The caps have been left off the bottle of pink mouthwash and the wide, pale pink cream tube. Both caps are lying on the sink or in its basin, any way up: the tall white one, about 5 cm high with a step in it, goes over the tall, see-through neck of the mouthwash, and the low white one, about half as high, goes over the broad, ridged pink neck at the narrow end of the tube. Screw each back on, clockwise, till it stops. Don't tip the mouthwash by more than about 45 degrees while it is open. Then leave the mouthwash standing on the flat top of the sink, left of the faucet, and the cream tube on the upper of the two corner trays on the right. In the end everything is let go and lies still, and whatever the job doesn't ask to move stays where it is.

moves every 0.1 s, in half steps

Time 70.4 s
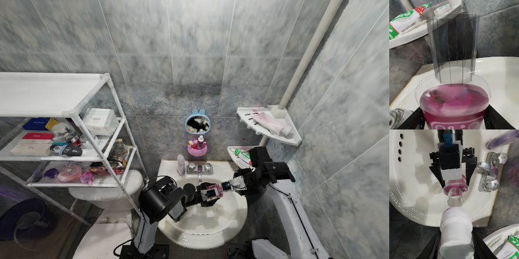C545 R546664323468592524482470594041 L533702335591522536527536411067

hold
hold
hold
hold
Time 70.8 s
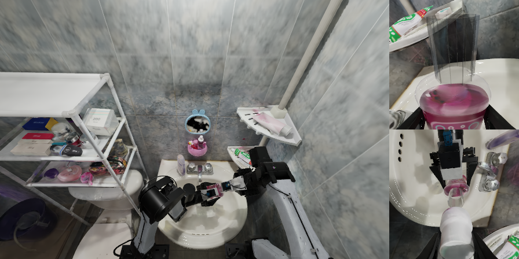C545 R546664323468592524482470594041 L534701335591520537528537411067

L500504502
L500504502
L500506502
R496506511507496495508 L500504502
R494514523514494490500 L500504502
R486522520514490490500 L500504502
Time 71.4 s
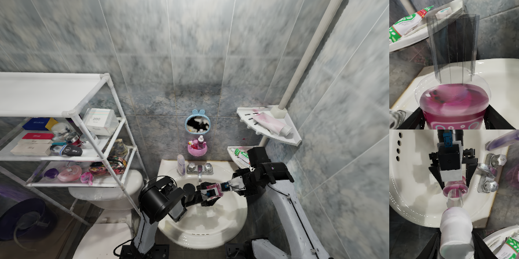C545 R545665324468592525479468592042 L534701335591520537528537411067

R485528518514488490500 L500504500
R489528516510492492500 L500504500
R493528517507494493500 L500504500
R497524518507496495500 L500504500
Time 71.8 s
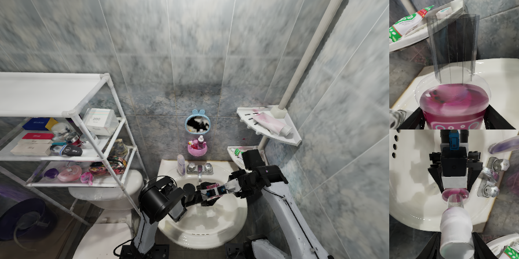C545 R543669325469592525474466590042 L533701335591520537528537411067

R497524518507498495500
R497522518507498495500 L500504500
R497522520507498495500
R498524514503498494500
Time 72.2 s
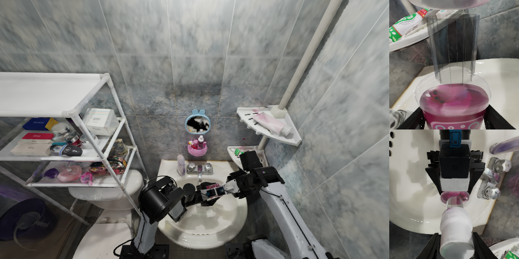C545 R542672326469591526473465590042 L533701335591520537528537411067

R497530508499496494500
R492536509504484490500
R490542512508470487500
R487544516513462486500 L502492500
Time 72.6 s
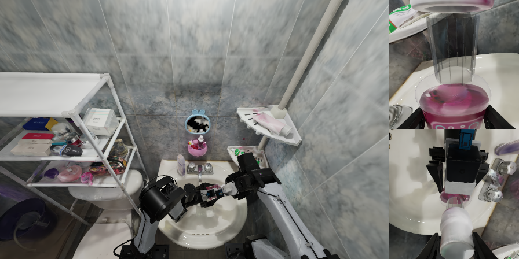C545 R542676326471592526464464586042 L533704335589525537528535411067

R485542516513462486500 L504482501505502495490
R483536515512464490500 L506474499508504491490
R482528509505472495500 L509474497508504491490
R486522510505476495500 L504484501503502494490
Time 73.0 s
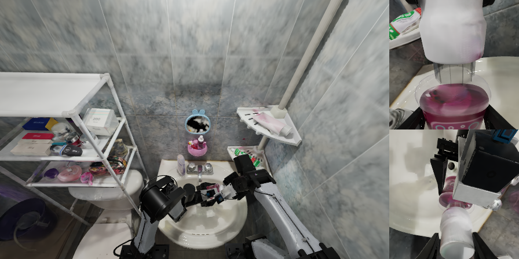C545 R540681328472592526450463578042 L533702335591521537527537411067

R488522508505478495500 L502496500
R488524510507476493500
R488524510507476493500
R490522508507480493500 L500504502
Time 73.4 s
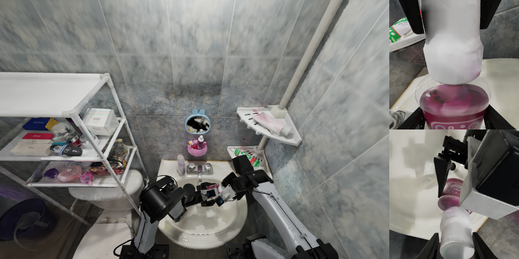C545 R540683328472592526442462572042 L534701335591520536527537411067

R491516507495518505500 L500504502
R493510507483554515500 L500504502
R495508505474582524500
R495508505469598529500
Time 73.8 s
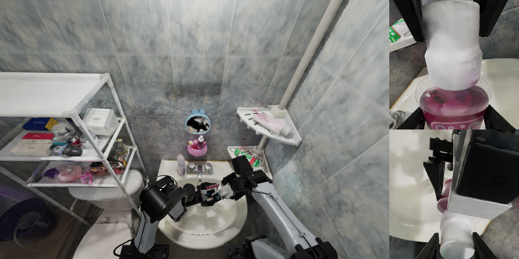C545 R539684329472592526461464585042 L534701335591520536527537411067

R493506505468606531500
R493506505466610533500 L498504502
R493506505466612533500 L498504500
R493506505466612535500 L498506500
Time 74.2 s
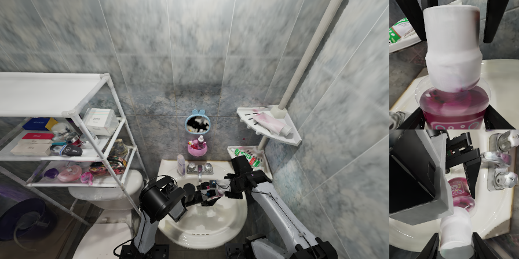C545 R539684329472592526514477596042 L534701335591520536527537411067

R493506505466612535500 L498506500
R493506505466612535500 L498504502
R493506505466614535500 L498504500
R495504505466614535500 L498504500
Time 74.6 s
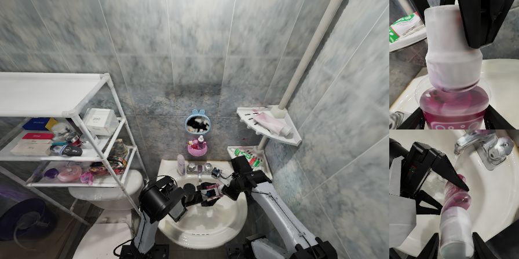C545 R539684328473593526563497578042 L534701335591520535526536411067

R495504507466616535500
R495502507466618535500
R494502509461632540500 L497500504
R494502511458650545508 L497500508
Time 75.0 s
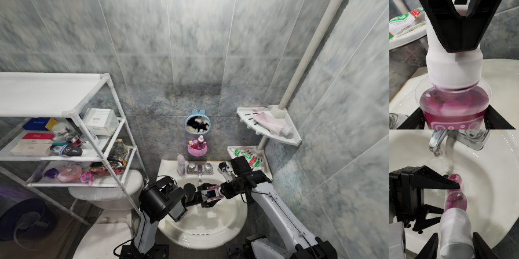C545 R539684328473593525591516537043 L534702333592521532524535409067

R494500513453666549500 L496498511504492501490
R494500513451672550500 L494496513504492501490
R493502507448672552500 L496496510504494501490
R493502507446680555500 L496496510504494501490
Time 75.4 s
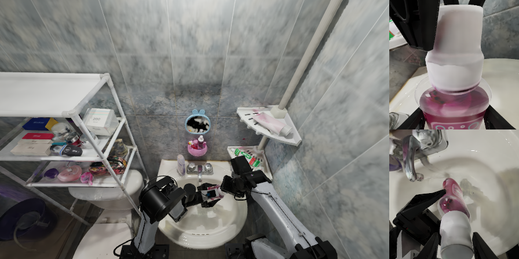C545 R539684329474593527588534466043 L534702334591522534525535410067

R491502505443682557500 L497496508504496501490
R493502505443684557500
R493502505441690559500
R497502506441690557500
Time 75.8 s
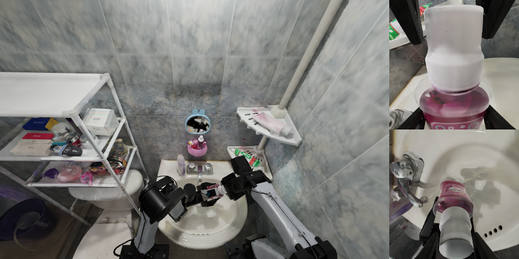C545 R538684329472592526536535414043 L534702335590522537528536411067

R499504506452652544500 L501498496
R501504506464614530500 L501498496
R503504505477574518500 L501498496
R503506505486544510500 L501498496
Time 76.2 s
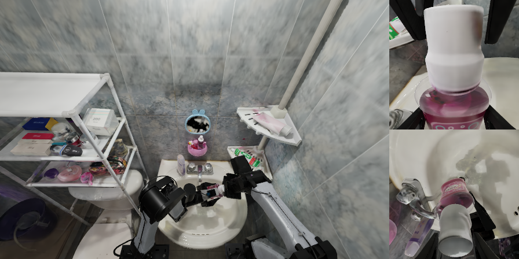C545 R538684329471592526490524403043 L534702335590522537527536411067

R505506505491530505500 L501498496
R505506505494522501500 L501498496
R505506505496516499500 L501498496
R505506505496512499500 L501498496
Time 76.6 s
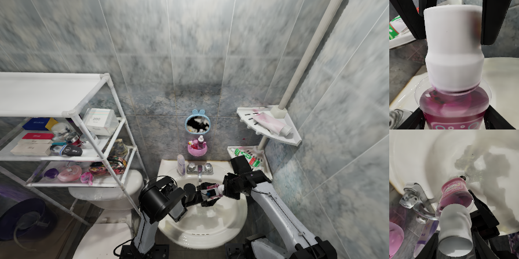C545 R538684330471592526478520404043 L534702335591522536527536411067

R504506503498506498500 L501498496
R504504503 L501498496
R504504501 L503496496
R504504501 L503496496
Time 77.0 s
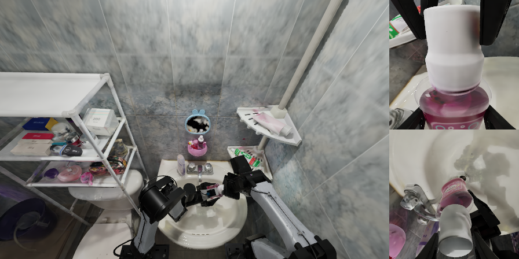C545 R537684330471592526476519405043 L533702335590522537527536411067

R504502501 L503496496
R504502501 L503496496
R504502501 L503496496
R504502503 L503496496
R504502501 L503496496
R504502501 L502496498
R504502501 L502496498
R506500501500498498514 L502496498
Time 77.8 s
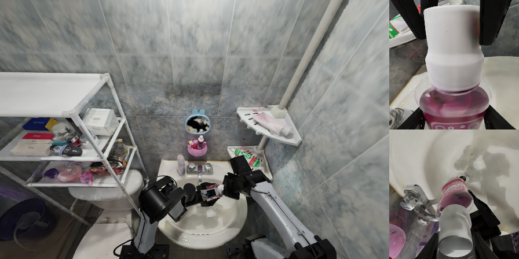C545 R538684330472592526476519405045 L533702335590522537527536411067

R506496499500498498514 L502496498
R510472492500498500513
R509448483499496504505 L500504498
R512418478501496506500 L492486497489492502490
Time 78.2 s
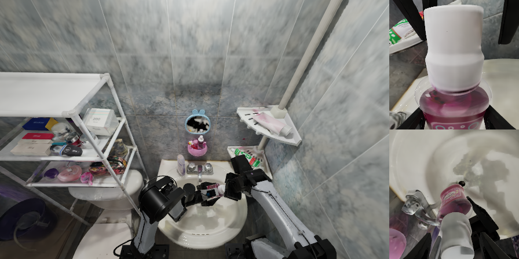C545 R541683329476594525475519405060 L534700335591520536527538412067

R515400474505496507500 L483464495485484505490
R514398466503494507500 L454442498479472506490
R513406460499492508500 L431440502472462507490
R504436464497492508500 L413474511466458508490
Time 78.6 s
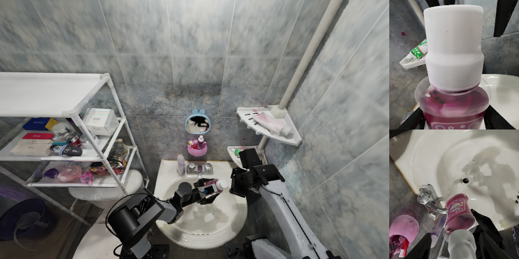C545 R545669328477593528474522406060 L529682333589515544536537415067

R495464469496492510500 L405514522461458512490
R486482473496492510500 L399542533457458513490
R485482481498492512500 L425558525461468514490
R484480487502494513500 L428546526469472505490
